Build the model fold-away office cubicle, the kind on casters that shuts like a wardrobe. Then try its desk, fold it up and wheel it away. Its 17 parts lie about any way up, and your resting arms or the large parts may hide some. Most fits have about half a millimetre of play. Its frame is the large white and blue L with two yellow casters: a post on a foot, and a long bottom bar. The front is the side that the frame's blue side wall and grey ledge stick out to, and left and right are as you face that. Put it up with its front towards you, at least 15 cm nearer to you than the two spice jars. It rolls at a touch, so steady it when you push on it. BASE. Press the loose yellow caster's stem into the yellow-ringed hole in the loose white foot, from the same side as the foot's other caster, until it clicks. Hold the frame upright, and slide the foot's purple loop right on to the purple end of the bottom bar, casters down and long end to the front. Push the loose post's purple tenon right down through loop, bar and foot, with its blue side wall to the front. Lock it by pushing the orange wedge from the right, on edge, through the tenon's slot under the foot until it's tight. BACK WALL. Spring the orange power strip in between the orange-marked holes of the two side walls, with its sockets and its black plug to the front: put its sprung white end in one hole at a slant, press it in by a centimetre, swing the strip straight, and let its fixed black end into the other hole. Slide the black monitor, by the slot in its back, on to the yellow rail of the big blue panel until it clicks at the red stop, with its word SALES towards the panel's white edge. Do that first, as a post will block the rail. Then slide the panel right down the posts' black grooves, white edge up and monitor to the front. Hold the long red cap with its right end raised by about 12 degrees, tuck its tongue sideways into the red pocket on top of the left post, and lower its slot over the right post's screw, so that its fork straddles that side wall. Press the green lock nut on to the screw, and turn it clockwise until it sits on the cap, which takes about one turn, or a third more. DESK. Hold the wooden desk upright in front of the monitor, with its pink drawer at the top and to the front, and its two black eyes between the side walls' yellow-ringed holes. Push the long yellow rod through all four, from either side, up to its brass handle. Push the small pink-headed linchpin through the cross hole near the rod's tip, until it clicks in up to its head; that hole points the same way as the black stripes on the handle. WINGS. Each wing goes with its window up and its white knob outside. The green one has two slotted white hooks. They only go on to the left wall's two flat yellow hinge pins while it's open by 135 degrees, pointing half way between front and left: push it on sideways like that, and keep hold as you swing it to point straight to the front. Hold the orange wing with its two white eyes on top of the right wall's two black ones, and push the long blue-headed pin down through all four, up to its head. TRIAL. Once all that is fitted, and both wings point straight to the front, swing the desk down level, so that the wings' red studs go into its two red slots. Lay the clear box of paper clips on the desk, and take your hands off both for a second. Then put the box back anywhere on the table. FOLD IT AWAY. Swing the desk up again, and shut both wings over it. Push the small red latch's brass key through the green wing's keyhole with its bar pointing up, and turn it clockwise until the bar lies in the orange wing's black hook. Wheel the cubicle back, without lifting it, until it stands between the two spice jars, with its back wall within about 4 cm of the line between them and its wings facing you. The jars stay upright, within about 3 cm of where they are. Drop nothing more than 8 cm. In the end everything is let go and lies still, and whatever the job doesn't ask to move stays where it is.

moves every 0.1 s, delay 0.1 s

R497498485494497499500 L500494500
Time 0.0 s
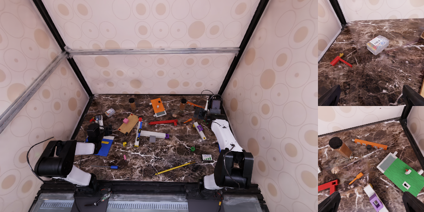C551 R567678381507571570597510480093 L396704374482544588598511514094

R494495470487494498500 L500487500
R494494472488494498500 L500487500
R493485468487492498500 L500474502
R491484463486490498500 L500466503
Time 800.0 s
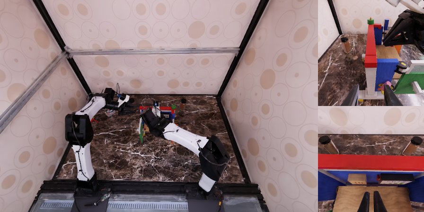C551 R491673371501557582600500499005 L459671381597525497496501400039

L511507502
L509505503
L508504503
L508504504
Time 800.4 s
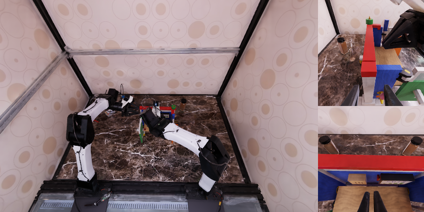C551 R491673371501557582600500499005 L463672380597525496496498400039

L508505503
L508505503502498502500
L506505503502498502500
L503505504502498502500
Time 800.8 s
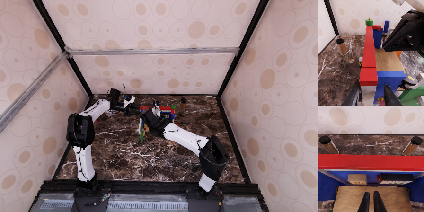C551 R491673371501557582600500499005 L466673380597524495496498400039

L500505504503498502500
L498506504502498502500
L498506503502498503500
L498506503502498503500
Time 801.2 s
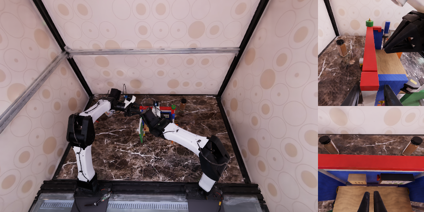C551 R491673371501557582600500499005 L466672380597524496496498400039

L498506503502498503500
L498505502502498502500
L498503502
hold
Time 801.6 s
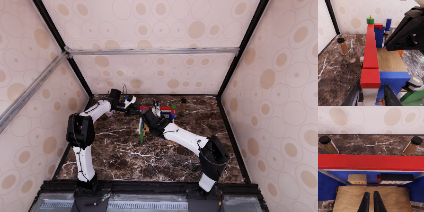C551 R491673371501557582600500499005 L466674381597526497497499400039

L499499502
hold
hold
L500499499500500500461
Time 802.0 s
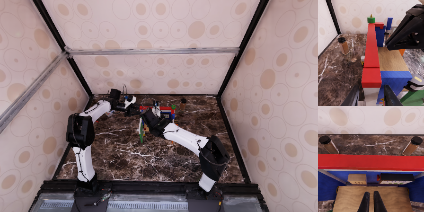C551 R491673371501557582600500499005 L466674381597526498498500400039

L500499499499501500461
L500500499499501500481
L500500500499500500481
L500499500500500500481
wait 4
R500502503
R501503505
R501505508
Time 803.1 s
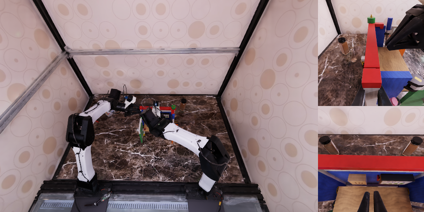C551 R491673371500557582600500499005 L466674381596526498498501400020

R502507509
R502508508
R501508507
R500508508499499501500
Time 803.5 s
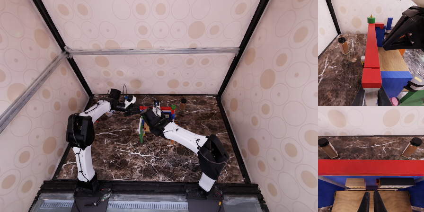C551 R492673374502556583600500498005 L466674381596526498498501400020

R500509509
R500511509
R499511506497498500500
R499510505497498500500
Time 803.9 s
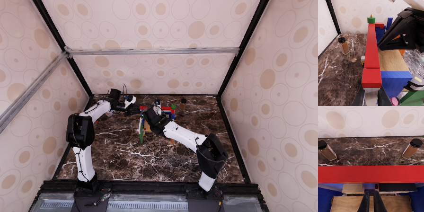C551 R492674376502556583600501497005 L466674381596526498498501400020

R499509504498498500500
R499508504498498500500
R499508504
R501509503498497500500
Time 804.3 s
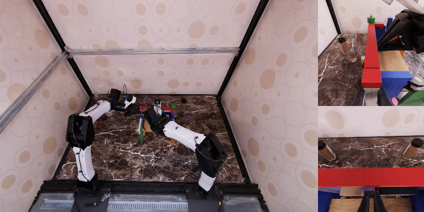C551 R493675377502556583600501497005 L466674381596526498498501400020

R503508502498497500500
R505508501498498499500
R507510498497498499500
R508510497497498499500
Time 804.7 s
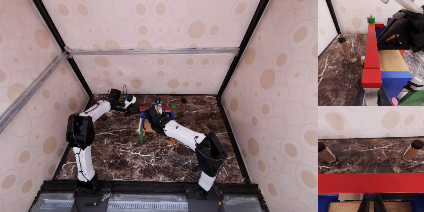C551 R493675379502555583600502497005 L466674381596526498498501400020

R510510496497498499500
R510507496497498500500
R512505496498498499500
R512504496
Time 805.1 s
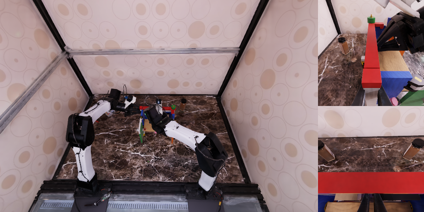C551 R494676379500556583600502498005 L466674381596526498498501400020

R512504496
R511504496498500498500
R511504496498500498500
R512504496498500498500
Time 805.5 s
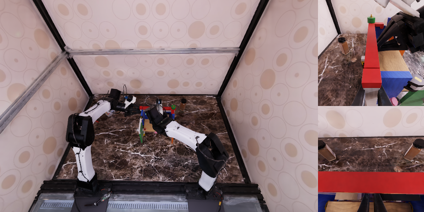C551 R494676379499556583600503499005 L466674381596526498498501400020

R511504496498500498500
R507504498
R502504498
R499504498
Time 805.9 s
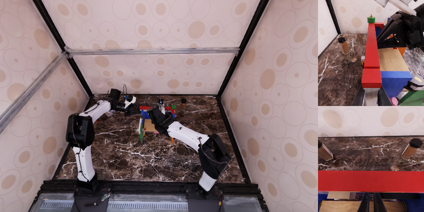C551 R497676378500556583600502499005 L466674381596526498498501400020

R499504498
R499504498
R499503498
R499503498
R500502499
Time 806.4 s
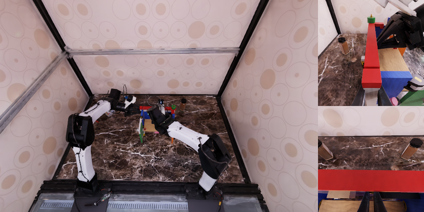C551 R497677378500557582600502499005 L466674381596526498498501400020

R500502499
R499502499
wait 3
R499497500
R498493500
R502491501
R506489503
